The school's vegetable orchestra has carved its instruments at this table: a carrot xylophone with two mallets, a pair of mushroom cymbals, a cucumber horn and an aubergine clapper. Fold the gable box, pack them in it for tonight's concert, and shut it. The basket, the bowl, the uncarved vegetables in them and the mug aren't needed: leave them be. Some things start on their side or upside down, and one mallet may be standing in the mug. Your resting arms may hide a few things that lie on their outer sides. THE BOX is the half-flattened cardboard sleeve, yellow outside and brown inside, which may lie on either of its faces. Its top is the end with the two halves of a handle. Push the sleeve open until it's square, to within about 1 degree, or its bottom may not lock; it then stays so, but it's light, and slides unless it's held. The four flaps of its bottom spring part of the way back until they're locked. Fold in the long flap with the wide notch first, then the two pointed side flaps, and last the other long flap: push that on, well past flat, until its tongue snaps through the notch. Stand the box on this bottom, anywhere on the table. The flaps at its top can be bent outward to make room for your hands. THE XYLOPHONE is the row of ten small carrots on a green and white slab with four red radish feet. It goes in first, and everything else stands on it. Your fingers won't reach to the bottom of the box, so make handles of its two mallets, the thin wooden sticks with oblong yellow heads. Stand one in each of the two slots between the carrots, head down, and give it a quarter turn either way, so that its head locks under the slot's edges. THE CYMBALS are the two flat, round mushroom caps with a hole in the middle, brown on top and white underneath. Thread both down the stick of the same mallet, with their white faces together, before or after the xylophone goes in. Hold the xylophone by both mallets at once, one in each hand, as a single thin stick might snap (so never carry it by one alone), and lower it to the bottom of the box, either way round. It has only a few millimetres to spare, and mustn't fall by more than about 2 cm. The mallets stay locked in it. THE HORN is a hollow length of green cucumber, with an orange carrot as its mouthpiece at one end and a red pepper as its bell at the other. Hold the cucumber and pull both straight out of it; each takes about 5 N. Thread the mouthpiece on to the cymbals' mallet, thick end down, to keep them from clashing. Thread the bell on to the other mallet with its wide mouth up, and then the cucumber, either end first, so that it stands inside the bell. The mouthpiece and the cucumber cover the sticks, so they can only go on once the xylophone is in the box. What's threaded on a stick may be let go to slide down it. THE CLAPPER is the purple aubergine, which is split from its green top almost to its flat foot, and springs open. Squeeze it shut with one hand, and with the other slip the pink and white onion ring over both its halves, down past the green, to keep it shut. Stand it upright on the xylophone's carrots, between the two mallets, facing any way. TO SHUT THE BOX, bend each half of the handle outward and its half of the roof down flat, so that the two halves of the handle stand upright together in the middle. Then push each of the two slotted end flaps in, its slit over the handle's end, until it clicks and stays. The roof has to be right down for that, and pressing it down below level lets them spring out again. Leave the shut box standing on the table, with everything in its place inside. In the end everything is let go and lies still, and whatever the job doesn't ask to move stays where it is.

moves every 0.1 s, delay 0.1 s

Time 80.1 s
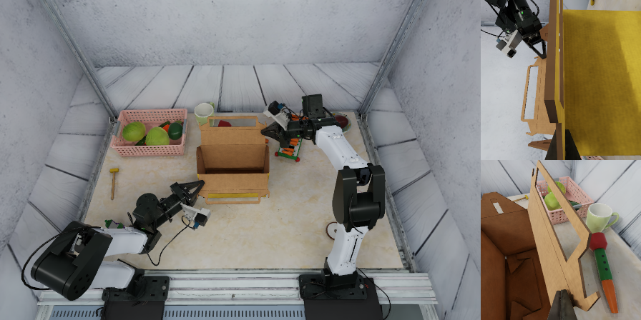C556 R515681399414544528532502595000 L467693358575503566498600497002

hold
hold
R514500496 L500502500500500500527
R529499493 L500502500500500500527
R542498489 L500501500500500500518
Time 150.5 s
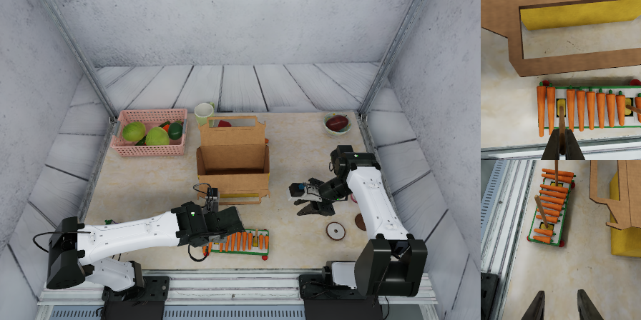C556 R539690331436576492489501599030 L477702324505590543600498491007

hold
hold
hold
hold
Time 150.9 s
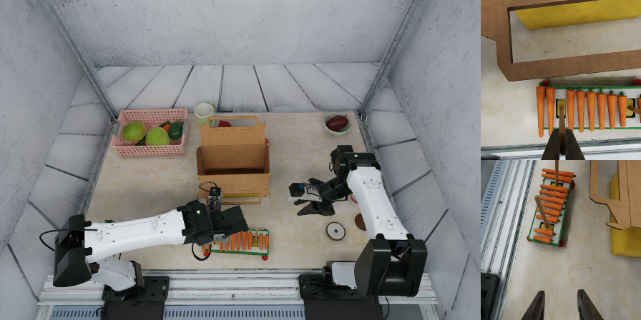C556 R539690331436576492489501599030 L477702324503591542600502491007

hold
R486497495500494499500 L499499499500500500520
R472494490500488498500 L499500499500500500520
R466492489501485498500 L499500499500500500516
R464490491502485498500 L499489497
R464490494502486498500 L499479495
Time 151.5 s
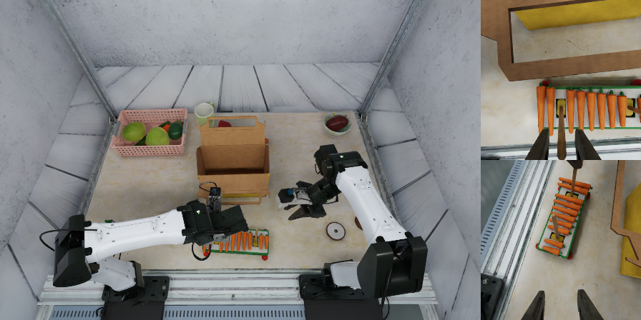C556 R530689327438577482474501597030 L477702324502591542600502491026

R465492494502487497500 L499473494
R467503496501488497500 L496470492499501501505
R468514497501489497500 L492470490498502503505
R478514501501493497500 L491479492495508507500
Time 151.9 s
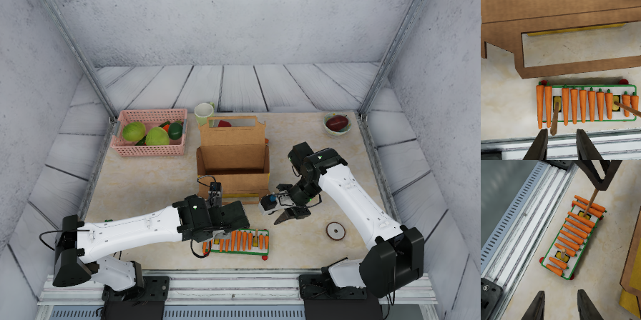C556 R520687323442577474459501591030 L479694324504590543600500491028

R488510505502497498500 L490490494492515510500
R497505507 L489501495489521513500
R499504506 L490506497488524514500
R500504505 L492505498487525513500
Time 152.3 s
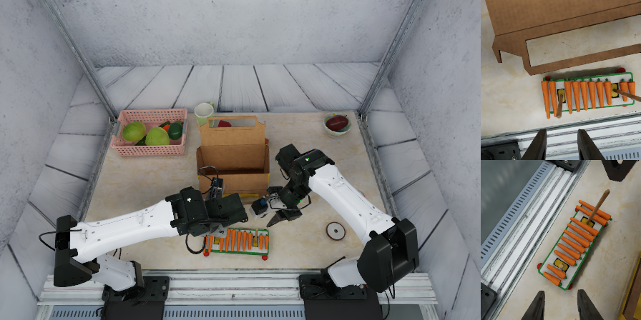C556 R515689322445578470453501588030 L478688323504593537597504478030

R500504505 L495504497487527511500
R500504504 L496503496487528509500
R500503503 L496503495487529507500
R500501502 L496503496486529506500
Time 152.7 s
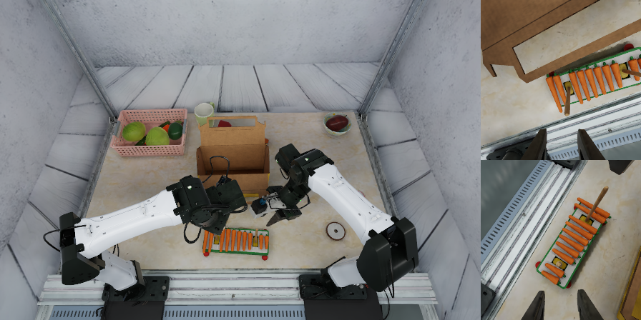C556 R515690323446579471453500588030 L476688323503597526589509456030

L496503496486529504500
L497503496487529503500
L498503495487530502500
L499502495487530500500
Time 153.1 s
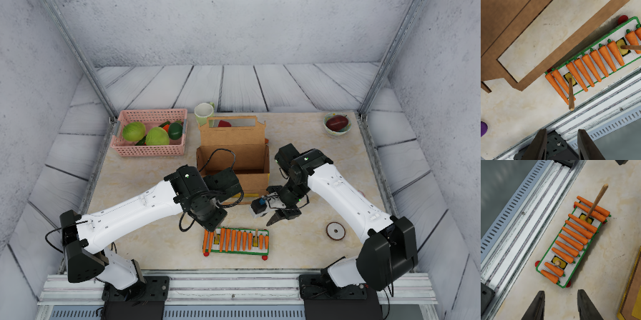C556 R515690323446579471453501588030 L475687324504599513575506434030

L499502496487530498500
L498502496488530496500
L499502495488530495500
L500501495489530493500
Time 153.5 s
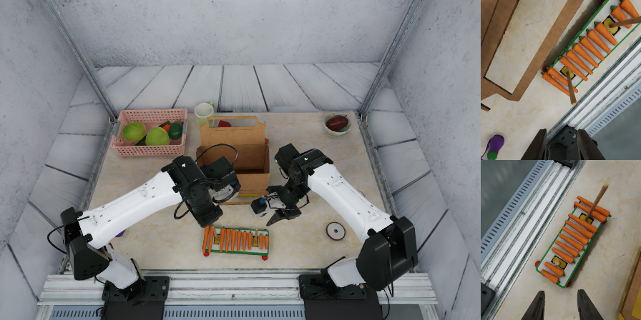C556 R515690323446579471453501588030 L473687325507600502556497417030

L501501495489530492500
L501500495490530490500
L502500495490530489500
L502500495491530488500
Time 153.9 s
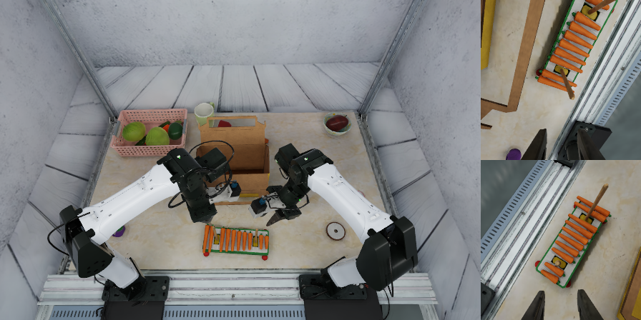C556 R515690323446579471453501588030 L472687325512599492535488407030

L503500495492529486500
L503499495493528485500
L503499494493528484500
L503500494494528483500
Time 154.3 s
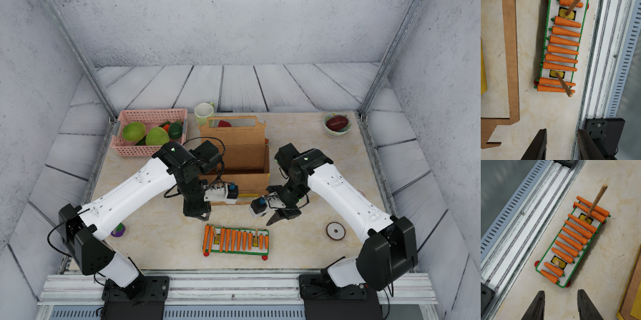C556 R515690323446579471453500588030 L471687327521596482506481402030

L503501493494527482500
L503501493495527481500
L502502492495526480500
L502502491496525479500
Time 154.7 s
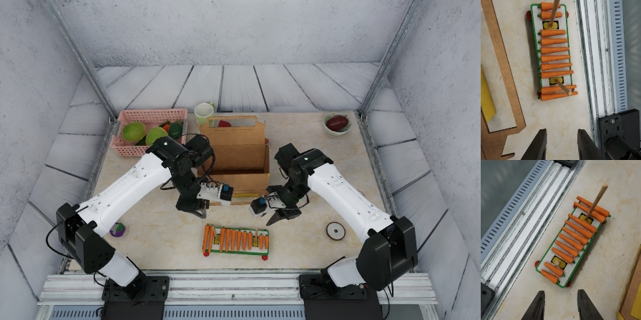C556 R515690323446579471453501588030 L471686328530592475479481404030

L503502491497525478500
L504501492499524477500
L505499493501523476500
L505502493501518480500
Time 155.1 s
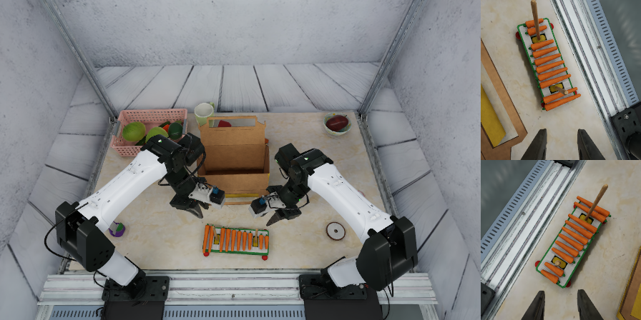C556 R515690323446579471453501588030 L470687328538586468456486411030

L505504493500513484500
L506506492500509487500
L505506493499507489500
L505506494499505489500
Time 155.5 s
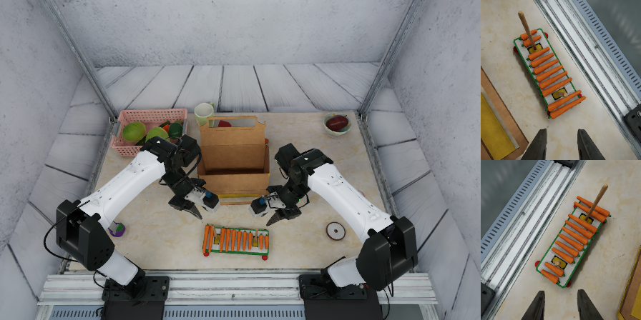C556 R515690323446579471453501588030 L470689328543583464444493417030

L504504495499504490500
L504503494499503491500
L504499494499502492500
L504497493498501493500
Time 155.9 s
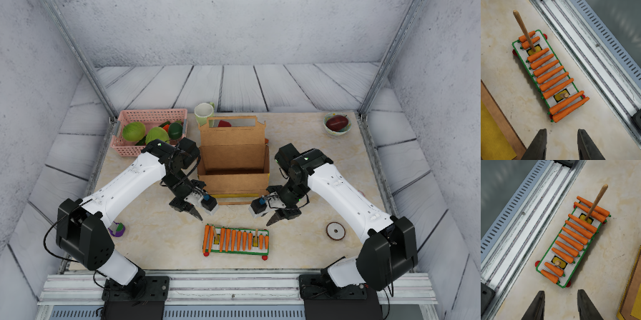C556 R515690323446579471453501588030 L470692328545581463441496419030

L504496493498501494500
L503496493497500494500
L503496492497500495500
L502497493497500496500
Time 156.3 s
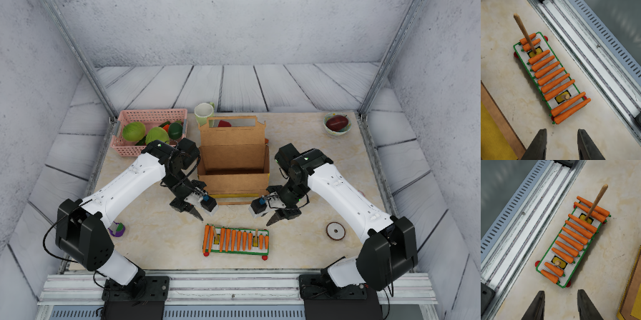C556 R515690323446579471453501588030 L470692328547580463440498420030

L502497496498500497500
L501499498
hold
hold
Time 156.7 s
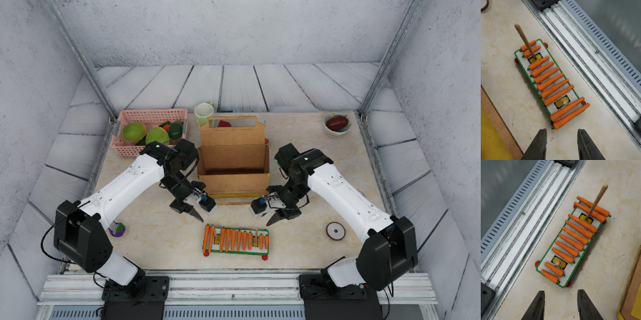C556 R515690323446579471453501588030 L471691327550578462440499420030

hold
hold
R496506497 L503507497
R492512494 L506512494
R489517492 L510517493
